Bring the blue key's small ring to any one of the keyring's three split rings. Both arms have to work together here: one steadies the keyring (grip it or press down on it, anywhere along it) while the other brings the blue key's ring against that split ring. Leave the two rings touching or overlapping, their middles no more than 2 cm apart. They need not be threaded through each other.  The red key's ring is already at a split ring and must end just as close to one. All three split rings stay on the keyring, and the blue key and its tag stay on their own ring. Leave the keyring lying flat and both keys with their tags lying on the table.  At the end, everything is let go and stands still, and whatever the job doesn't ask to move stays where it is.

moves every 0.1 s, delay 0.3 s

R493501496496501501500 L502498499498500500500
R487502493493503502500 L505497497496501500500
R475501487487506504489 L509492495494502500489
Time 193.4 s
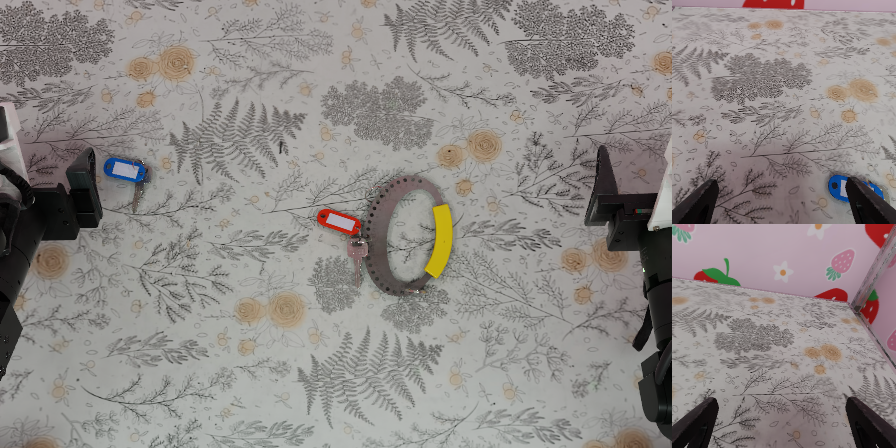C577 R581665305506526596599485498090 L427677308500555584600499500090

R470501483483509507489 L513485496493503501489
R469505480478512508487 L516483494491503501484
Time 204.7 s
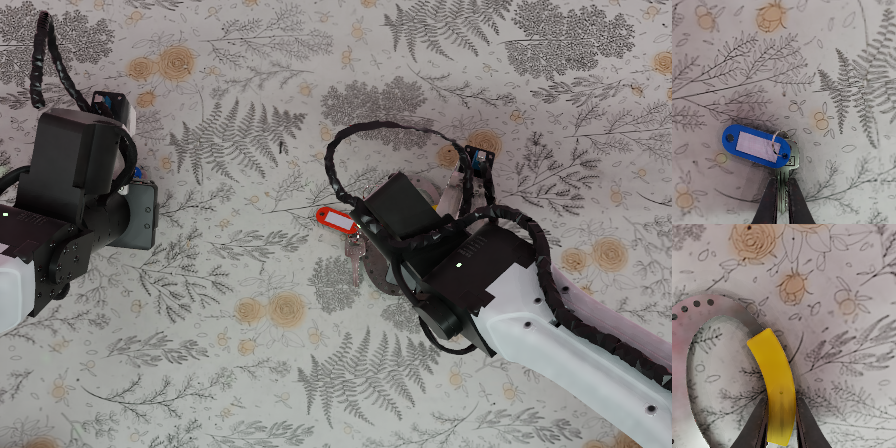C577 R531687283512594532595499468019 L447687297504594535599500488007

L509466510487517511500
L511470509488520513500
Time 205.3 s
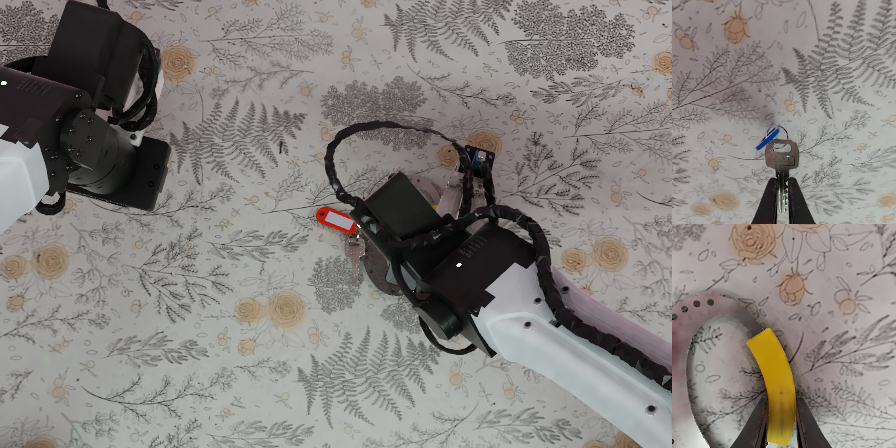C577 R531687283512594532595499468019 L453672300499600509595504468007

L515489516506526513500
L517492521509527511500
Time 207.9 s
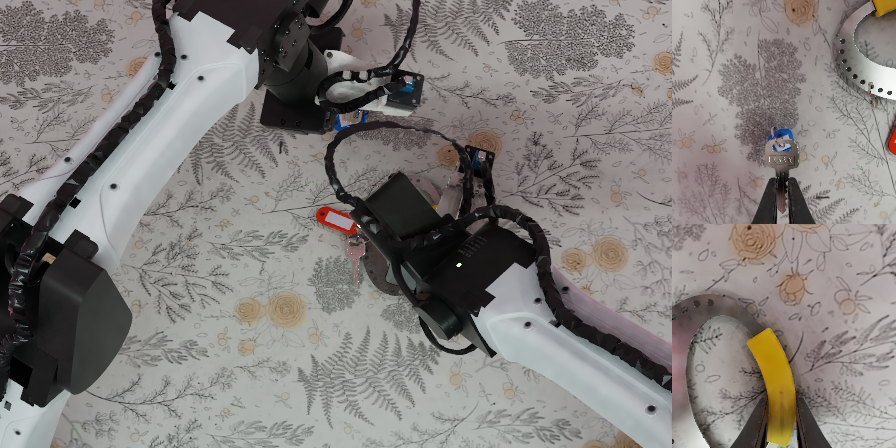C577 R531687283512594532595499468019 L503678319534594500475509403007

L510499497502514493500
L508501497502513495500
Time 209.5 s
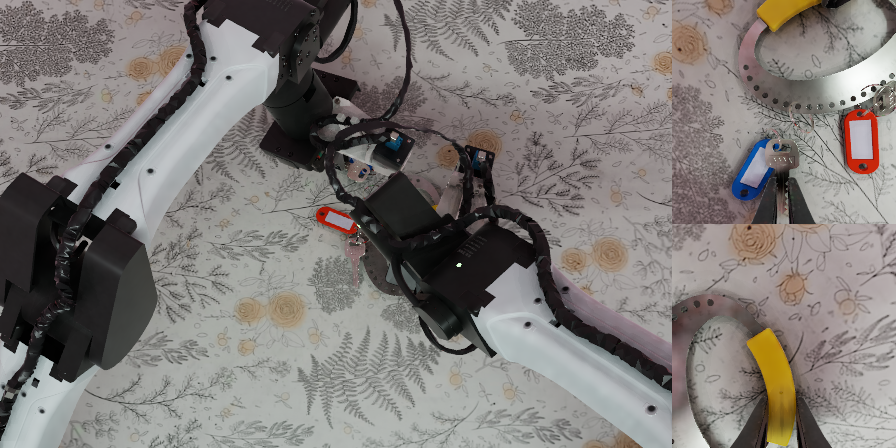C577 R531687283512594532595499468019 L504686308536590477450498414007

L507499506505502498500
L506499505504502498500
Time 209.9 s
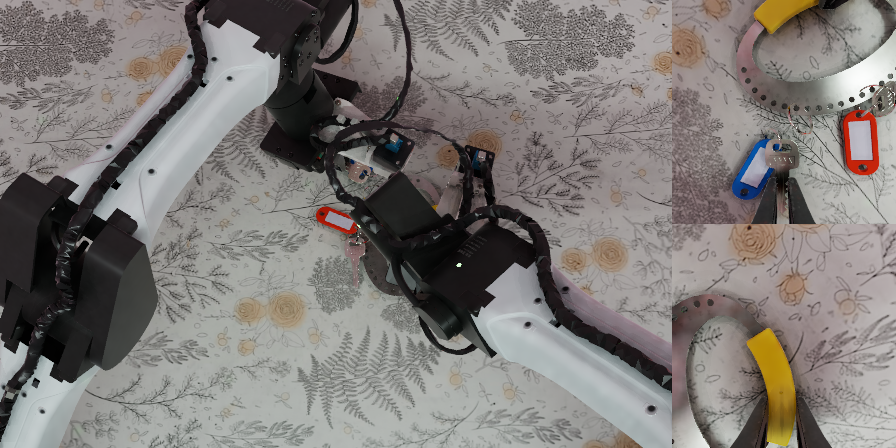C577 R531687283512594532595499468019 L505686308536590477448499415007

L500499505
L499499504
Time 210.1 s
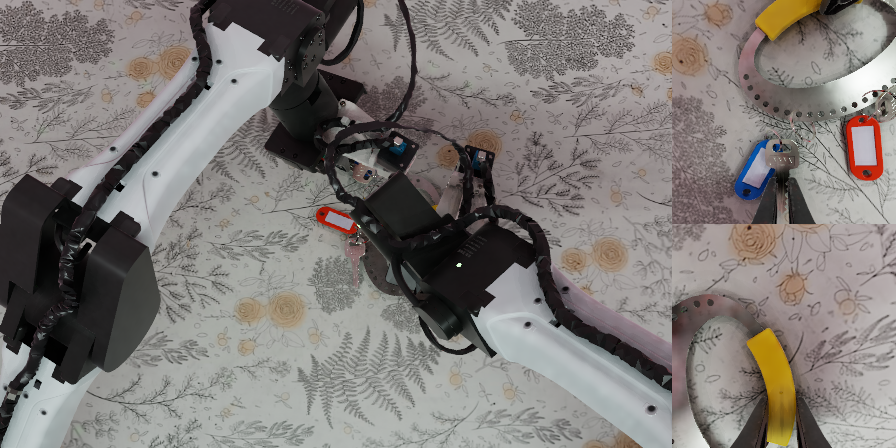C577 R531687283512594532595499468019 L506686308537590478447501415007

L499500503
L499500503
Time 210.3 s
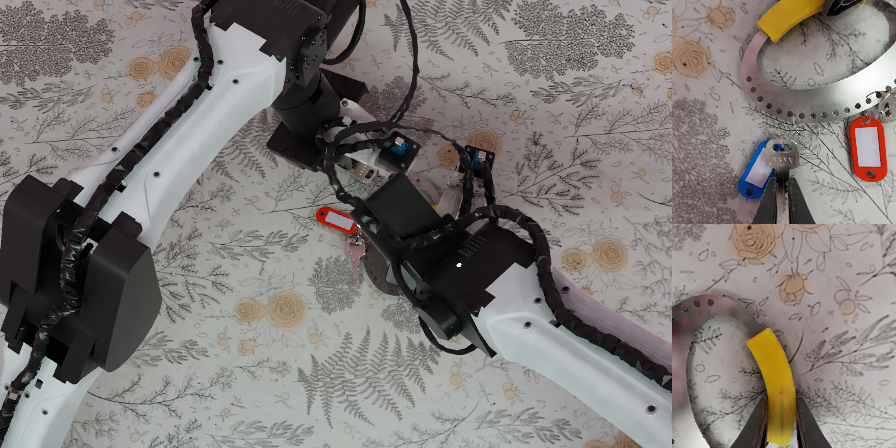C577 R531687283512594532595499468019 L507686309537590478447502416007

L499500502
hold
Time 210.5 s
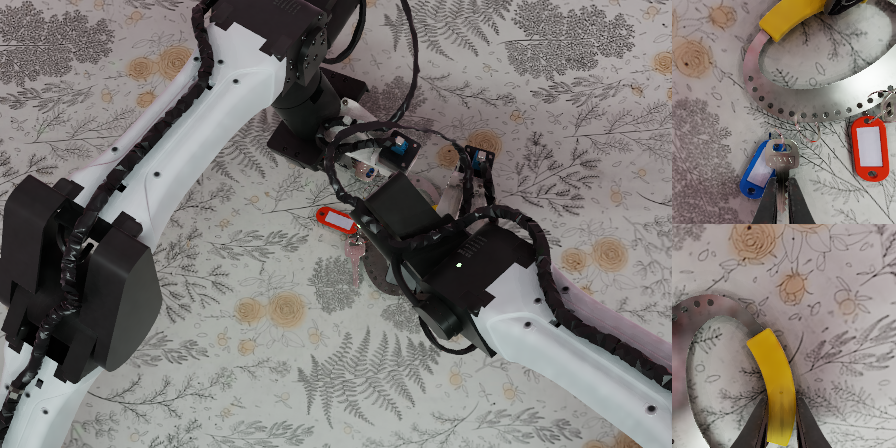C577 R531687283512594532595499468019 L507686309537590479447502416007

L498500500
hold
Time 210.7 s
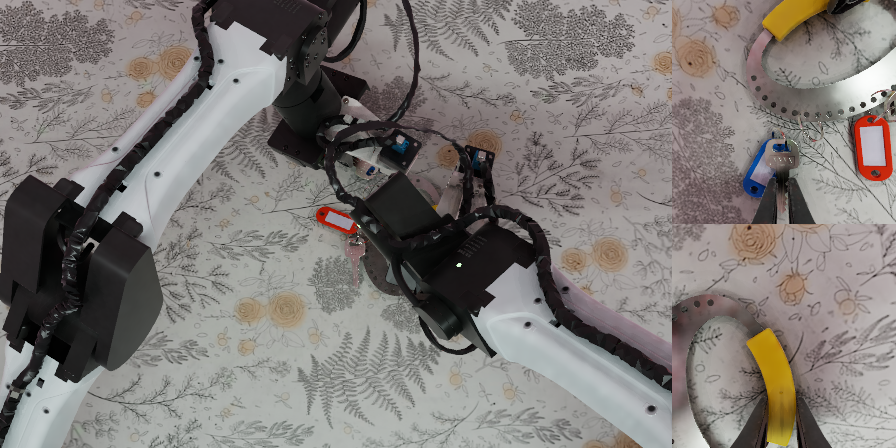C577 R531687283512594532595499468019 L507686309537590479447503416007

hold
hold
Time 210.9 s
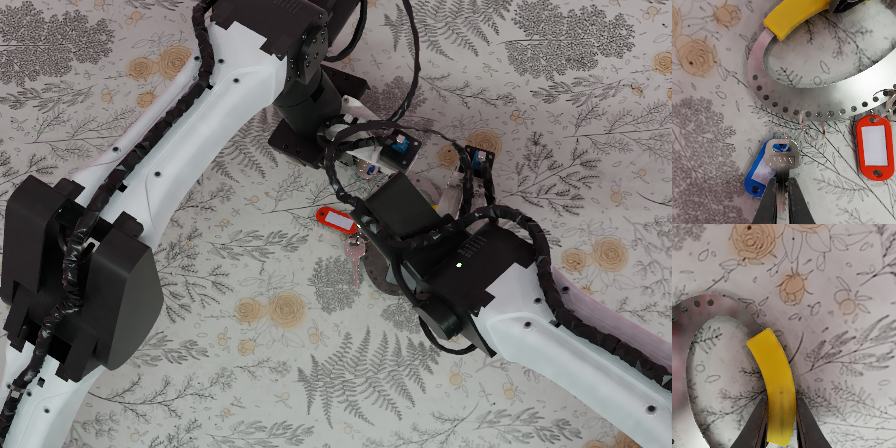C577 R531687283512594532595499468019 L507686309537590479447502416007

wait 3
L498500496
L497501494
L497501493
L495500493
L493500491
L492500489
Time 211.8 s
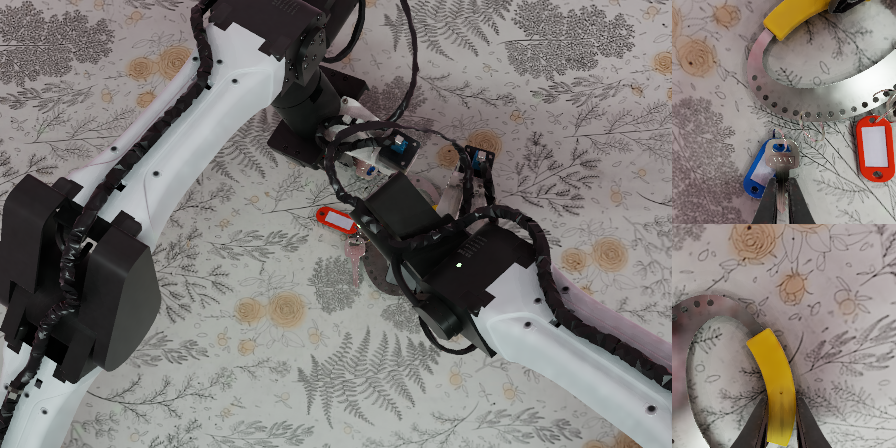C577 R531687283512594532595499468019 L507686309539590480447504415007

L492500488
L492500490
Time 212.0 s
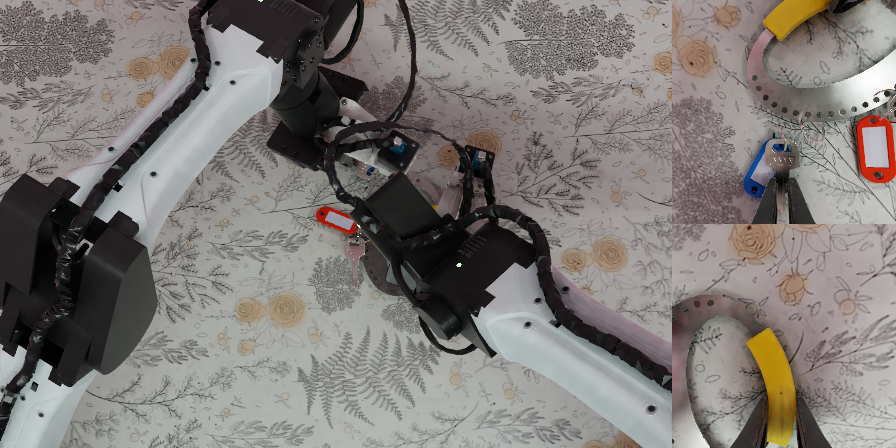C577 R531687283512594532595499468019 L507686309539590480447505415007

L493500492
L494500492
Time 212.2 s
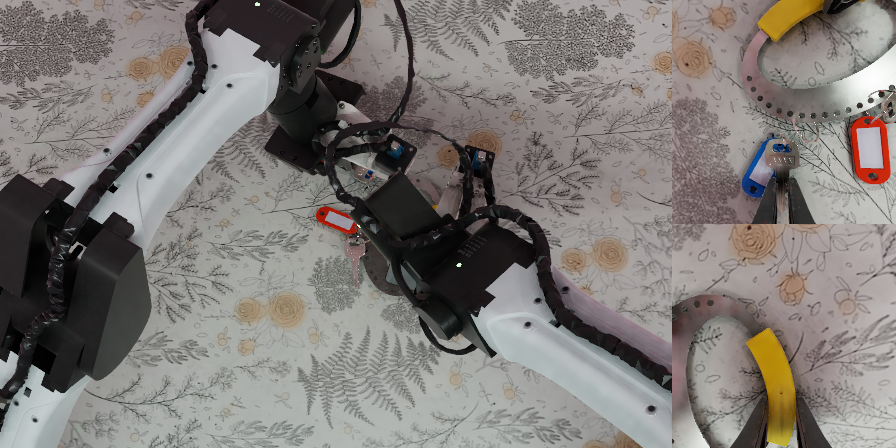C577 R531687283512594532595499468019 L506686308539590480447505415007

L494500493
L494499493
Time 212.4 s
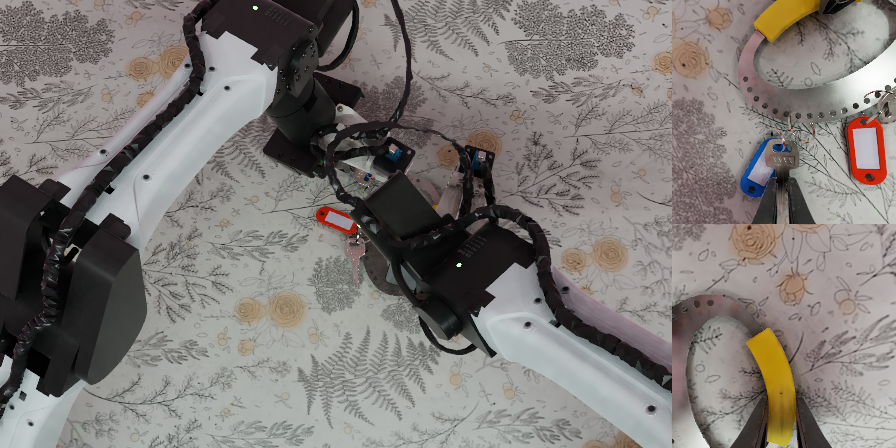C577 R531687283512594532595499468019 L506686308540590481447505415007

L494499493
L494499493
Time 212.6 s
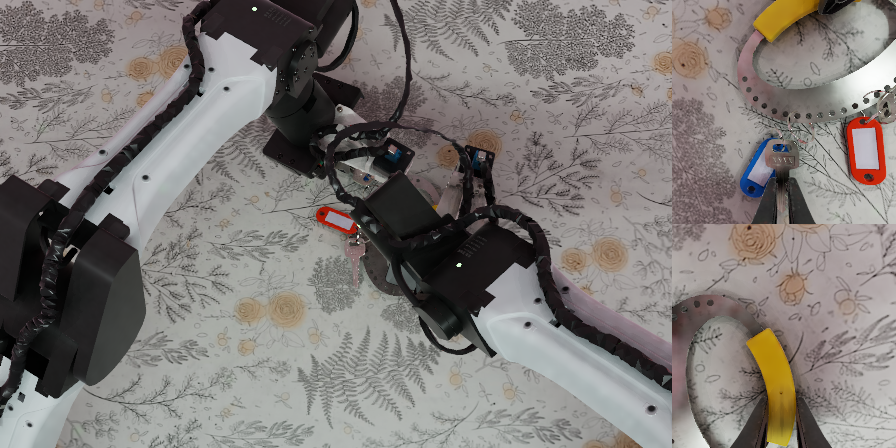C577 R531687283512594532595499468019 L506686308540590481447505415007

L494499494
L496499495
L497499496
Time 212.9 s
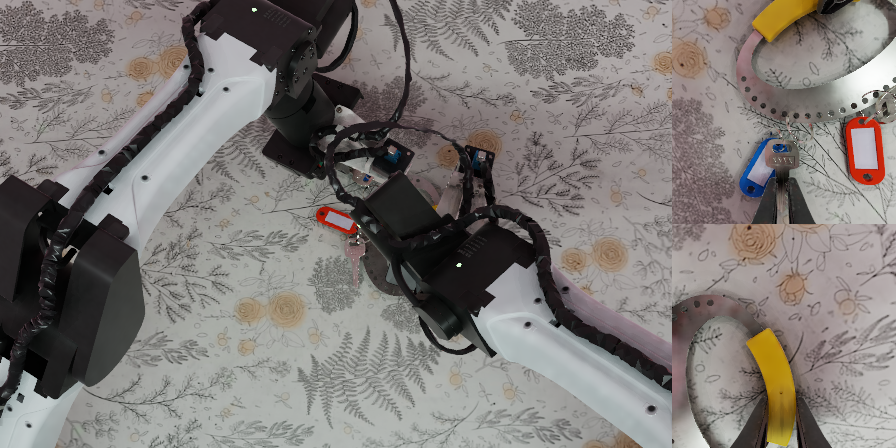C577 R531687283512594532595499468019 L505686307539590480447505415007

L497499497
L499499498
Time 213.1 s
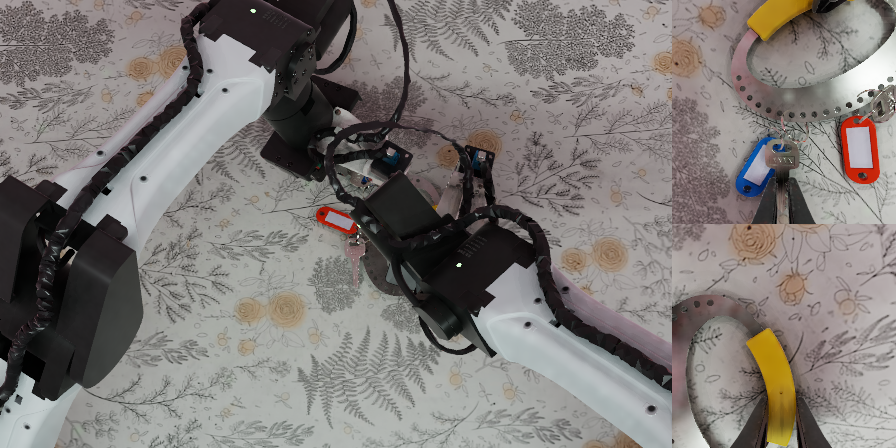C577 R531687283512594532595499468019 L505686307539590480447504415007

hold
hold
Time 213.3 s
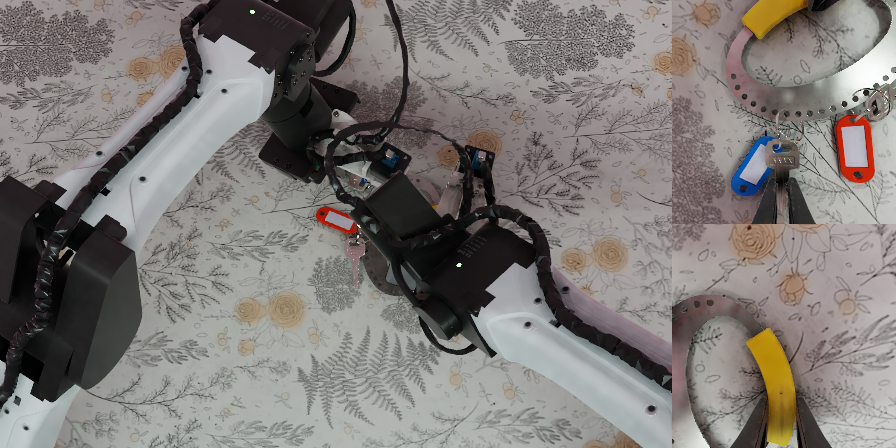C577 R531687283512594532595499468019 L505686306538590479447503415007

hold
hold
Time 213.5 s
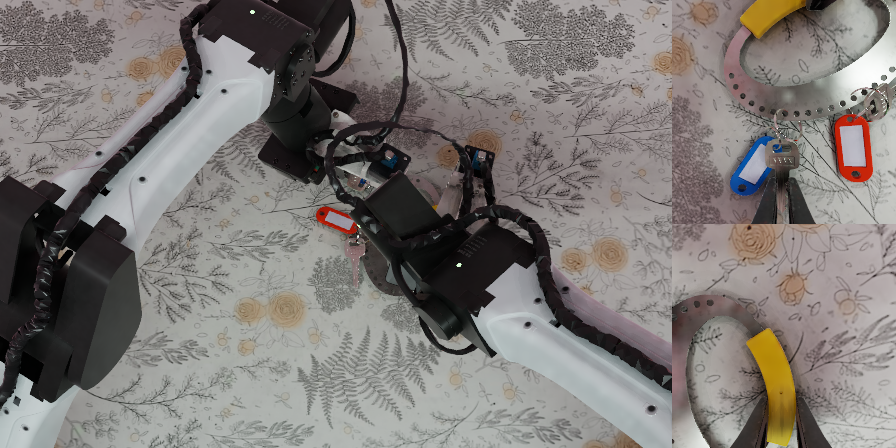C577 R531687283512594532595499468019 L504686306538590479447503415007

L500499499
L499498497
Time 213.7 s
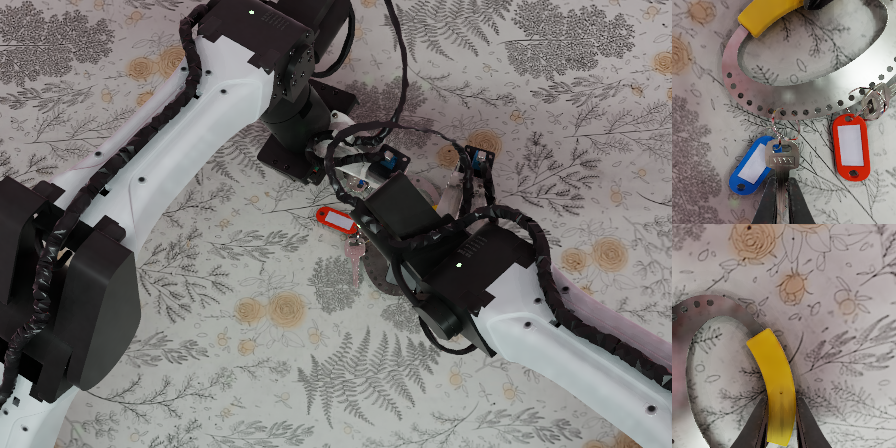C577 R531687283512594532595499468019 L504686306537590479447503415007

L498498496
L499498496
L501498498
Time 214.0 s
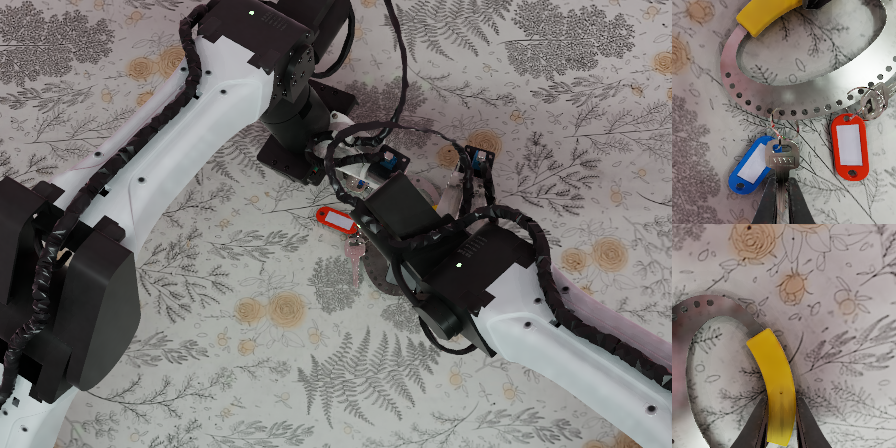C577 R531687283512594532595499468019 L503686305537591479447502415007

L503498500502500497500
L504497502502500497500
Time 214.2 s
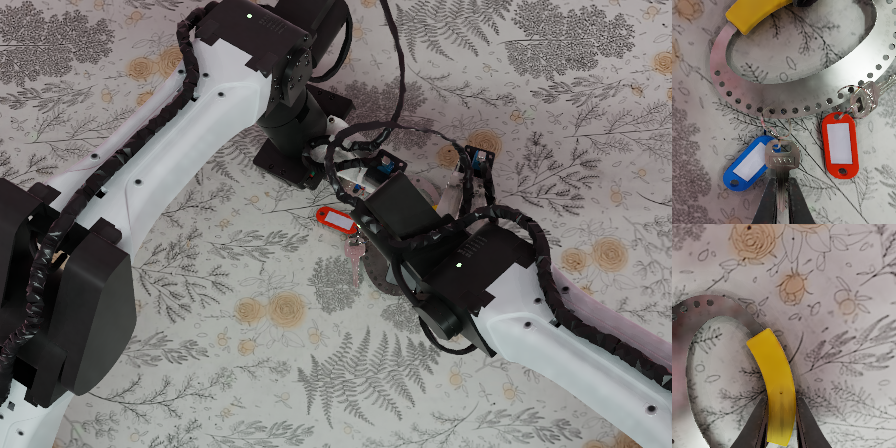C577 R531687283512594532595499468019 L503686304536591478447501415007

L505497503502500497500
L505497503502500497500
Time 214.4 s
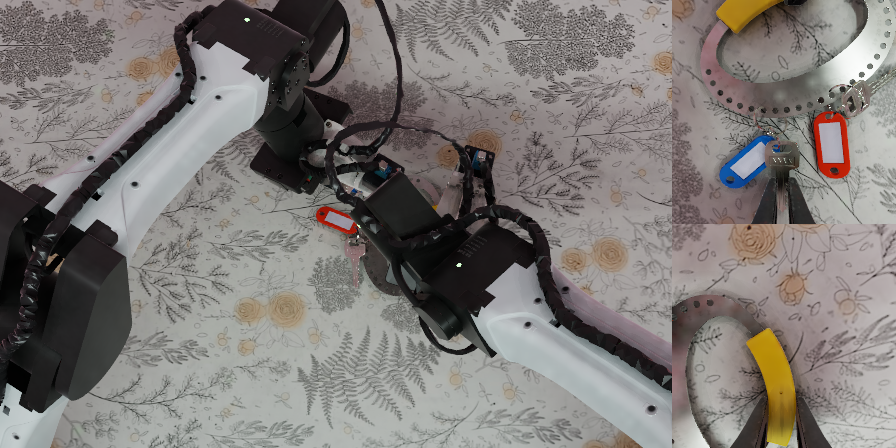C577 R531687283512594532595499468019 L502687303535591478447501415007

L505497503502500497500
L505497503502500497500
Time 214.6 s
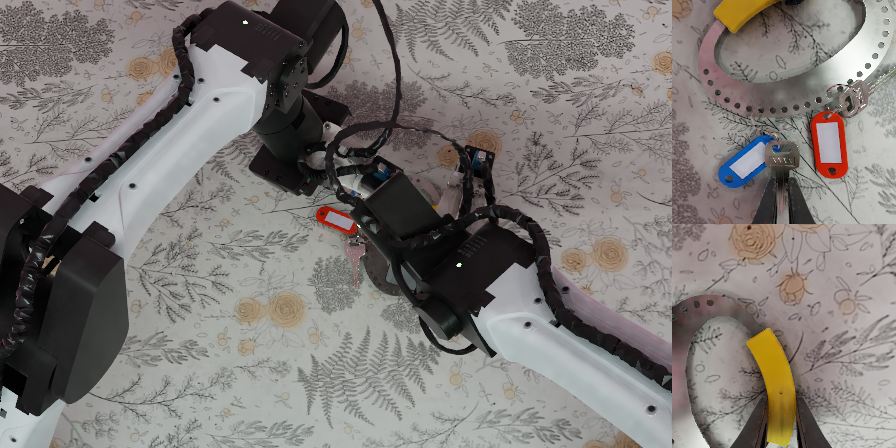C577 R531687283512594532595499468019 L502687303535591479447501415007

L505497503
L504497502
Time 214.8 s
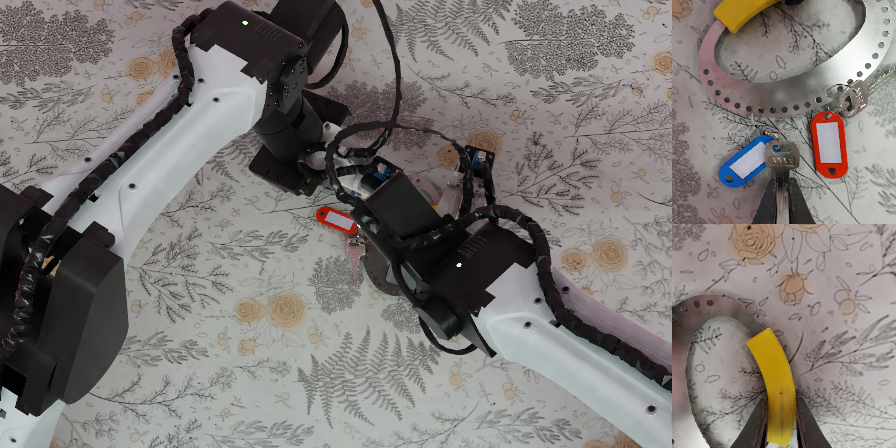C577 R531687283512594532595499468019 L502687303536591479447501415007

L504497502
L504497502
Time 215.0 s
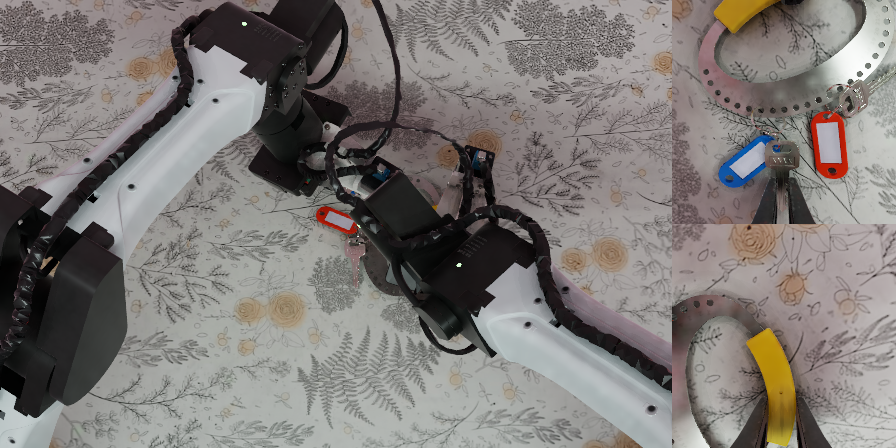C577 R531687283512594532595499468019 L502687303536591479447502415007

L504498501
L504498501
L503498501
L502498501
L501498501
L501498500
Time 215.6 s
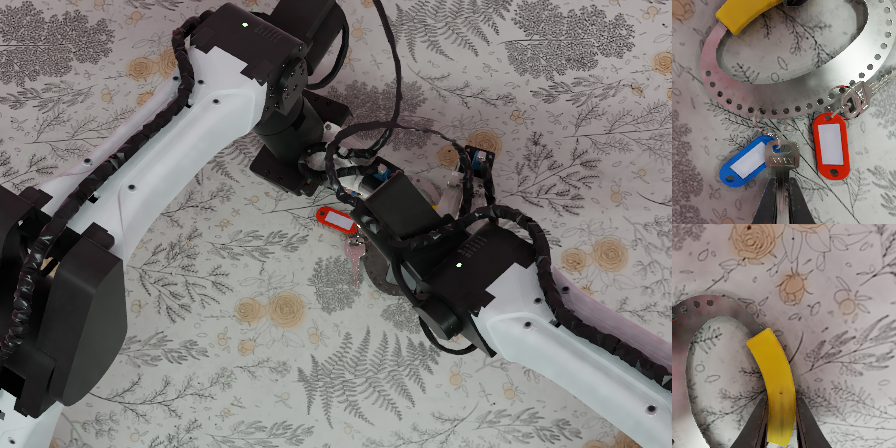C577 R531687283512594532595499468019 L502687303536591480447502415007

L500498500
hold
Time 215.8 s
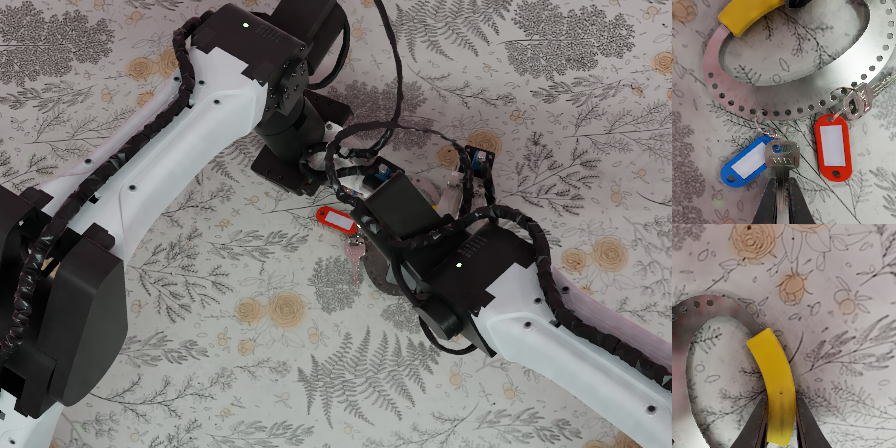C577 R531687283512594532595499468019 L503687303537591480447503415007

hold
hold
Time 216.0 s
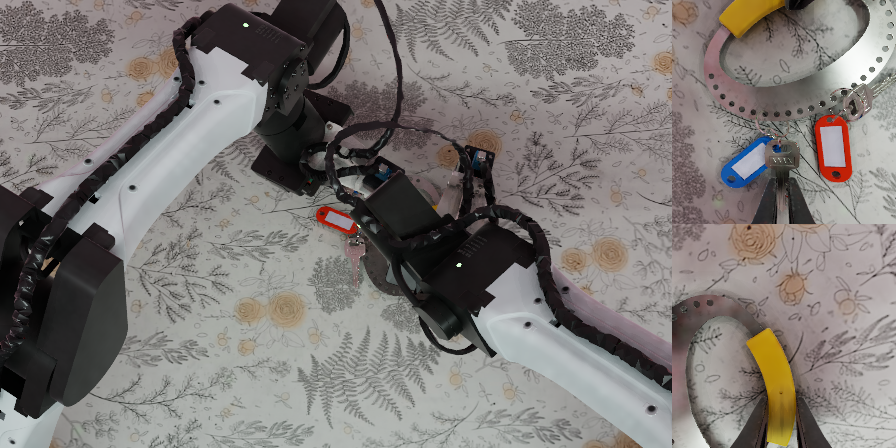C577 R531687283512594532595499468019 L503686303537591480447503415007

hold
hold
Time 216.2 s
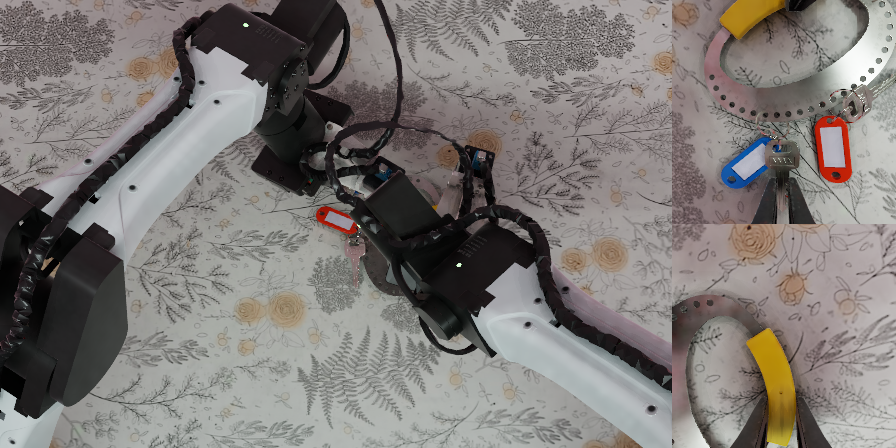C577 R531687283512594532595499468019 L503686303537590479447503415007

hold
hold
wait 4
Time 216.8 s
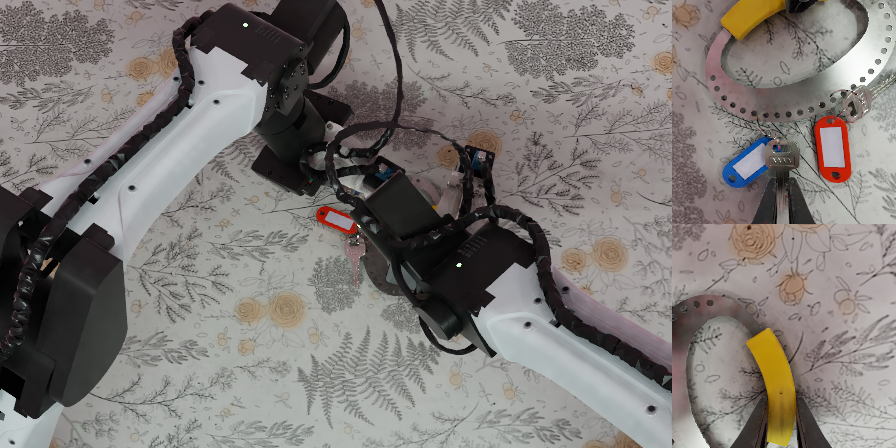C577 R531687283512594532595499468019 L503686303537590480447503415007

hold
R500500500500500500515 L500500500499500500515
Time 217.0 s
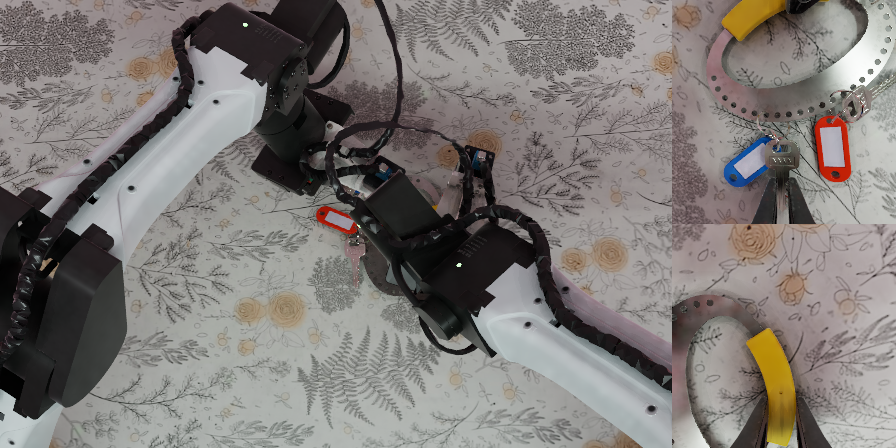C577 R531687283512594532595499468019 L503686303537590480447503415007

R500500500500500500515 L500500500499500500515
R499500500500500500510 L500500500500500500510
R495500501
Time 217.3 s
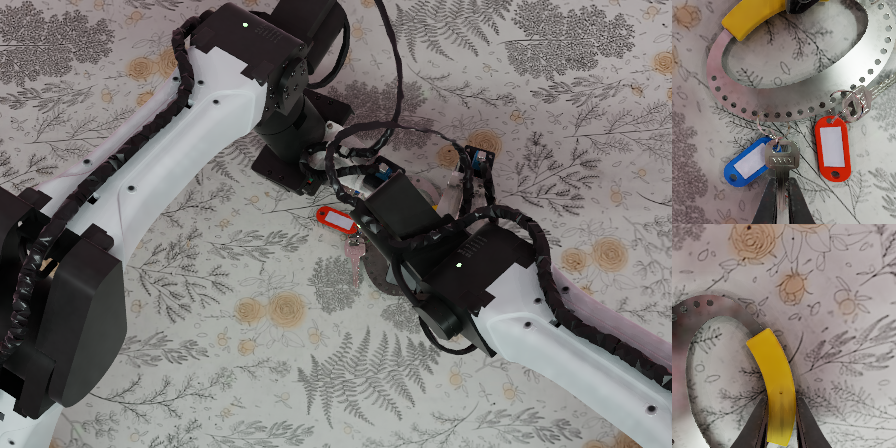C577 R531687283513594532595498468023 L503686303537590480447503415011

R495500501
R495500501
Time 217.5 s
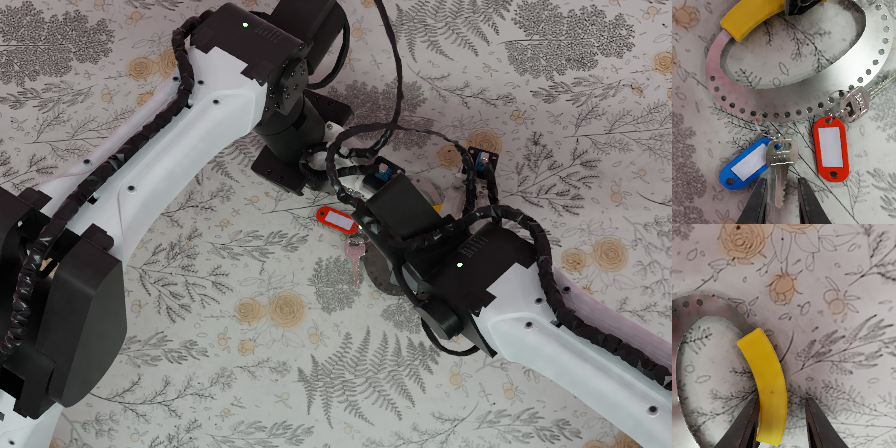C577 R532687283514594531595496468033 L503686303537590479447503415021

R496497501 L500496501
R496494501 L501492501
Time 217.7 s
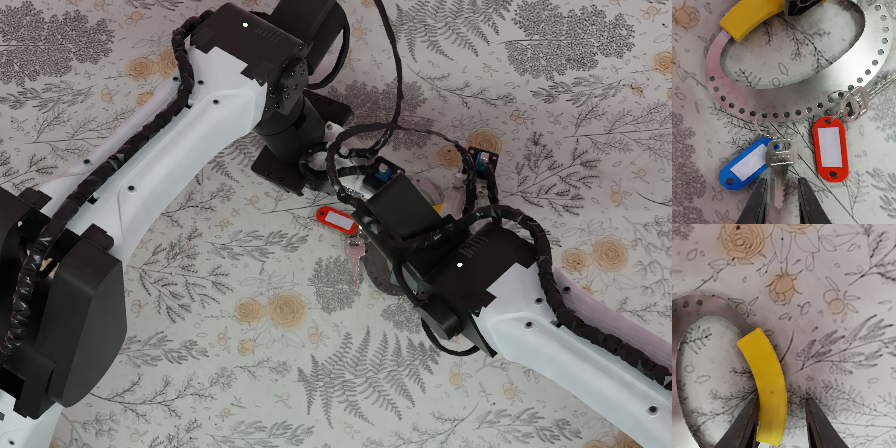C577 R532687283514594531595496468033 L503686303537590479447502415021

R496483502 L497482503
R496472501 L494473506
R500462501 L487466508
R504454502502500502500 L481464509
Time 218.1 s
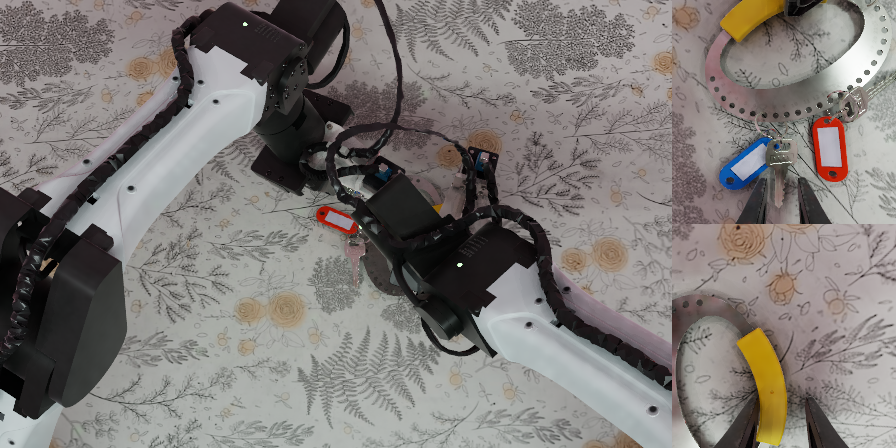C577 R532687282514594531595496468033 L503685303537590479447503415021

R506460501 L479471507
R507469500 L481479504
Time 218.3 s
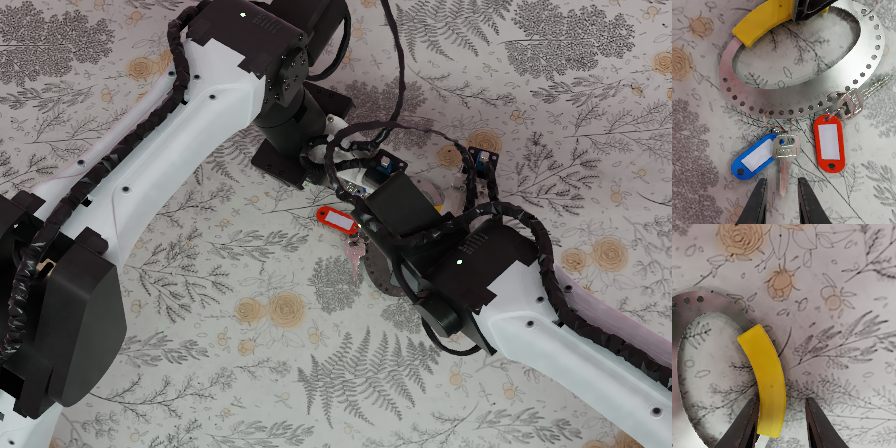C577 R532684282514595529595496468033 L503680305538590480447504415021

R506481500 L488491497497502502500
R503487502 L493498495497502502500
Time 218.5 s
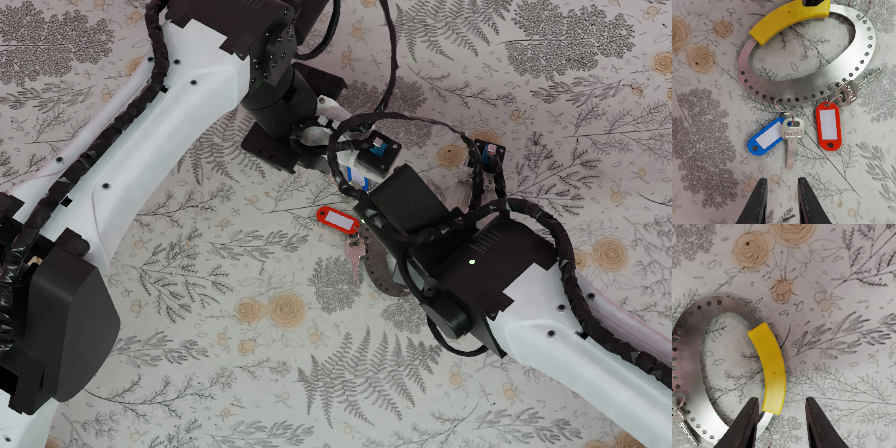C577 R532678282512594531595498468033 L500674308539590482448506415021

R500488504 L497504494497502502500
R499488506503500502500 L499505496497502501500
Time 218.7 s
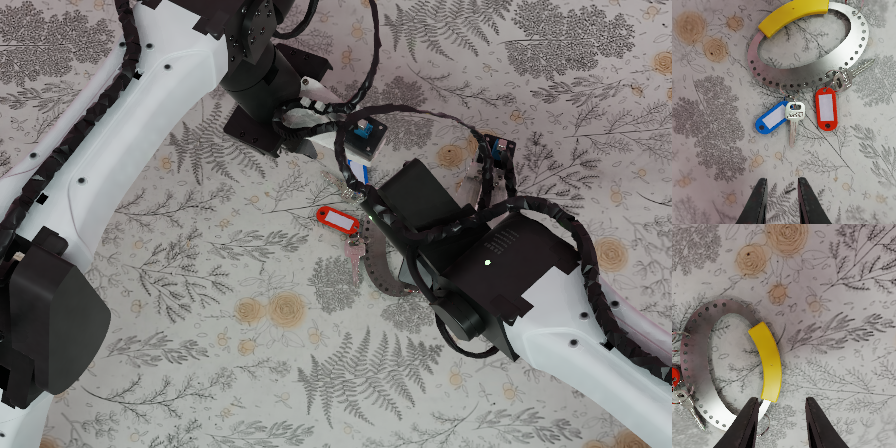C577 R534676281513595530595497468033 L497670309539590483449506414021

R498488506503500502500 L500505497
R498488507503500502500 L500506498
